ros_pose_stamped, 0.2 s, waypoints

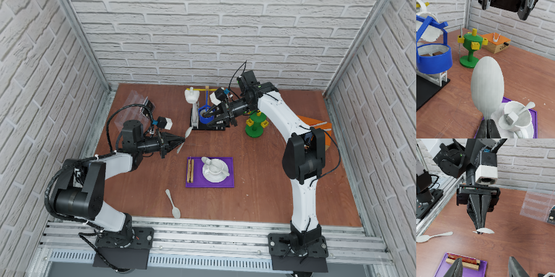R 366 20 254, -25 91 -32, 97 26 -1, 44. L 326 124 170, 35 -92 -19, -90 -39 21, 4. Camera -150 -5 932, 54 3 -84, 4 -100 -1
right_pose: {position: {x: 0.3658, y: 0.0196, z: 0.2538}, orientation: {x: -0.498, y: -0.643, z: -0.351, w: 0.465}}
right_gripper: {position: 0.0443}
left_pose: {position: {x: 0.3262, y: 0.1239, z: 0.1702}, orientation: {x: 0.680, y: -0.366, z: 0.480, w: 0.415}}
left_gripper: {position: 0.0038}

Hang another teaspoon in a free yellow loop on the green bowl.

right_pose: {position: {x: 0.3578, y: 0.0212, z: 0.2605}, orientation: {x: -0.492, y: -0.636, z: -0.341, w: 0.487}}
right_gripper: {position: 0.0455}
left_pose: {position: {x: 0.3323, y: 0.0988, z: 0.2121}, orientation: {x: 0.592, y: -0.423, z: 0.540, w: 0.423}}
left_gripper: {position: 0.0000}
